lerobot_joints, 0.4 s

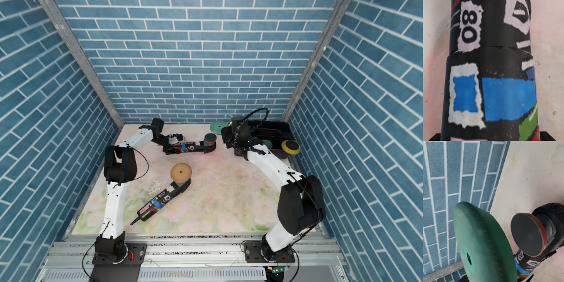R joints 20 97 77 -12 -3 85, 479 -129 224, 78 33 -53, -47 -25 -85, 14. L joints -7 144 121 -50 37 76, 528 134 34, 16 -63 -76, -99 -7 -15, 67. Camera -55 -56 798, 64 -2 -77, -1 -100 1
{"right_j1.pos": 19.6, "right_j2.pos": 97.1, "right_j3.pos": 77.1, "right_j4.pos": -11.8, "right_j5.pos": -3.1, "right_j6.pos": 85.5, "right_grip.pos": 15, "left_j1.pos": -7.2, "left_j2.pos": 143.8, "left_j3.pos": 121.3, "left_j4.pos": -49.7, "left_j5.pos": 36.9, "left_j6.pos": 75.9, "left_grip.pos": 73}

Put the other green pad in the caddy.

{"right_j1.pos": 19.9, "right_j2.pos": 95.6, "right_j3.pos": 76.4, "right_j4.pos": -10.7, "right_j5.pos": -2.4, "right_j6.pos": 40.6, "right_grip.pos": 0, "left_j1.pos": -5.7, "left_j2.pos": 140.6, "left_j3.pos": 122.5, "left_j4.pos": -55.3, "left_j5.pos": 37.4, "left_j6.pos": 77.0, "left_grip.pos": 91}
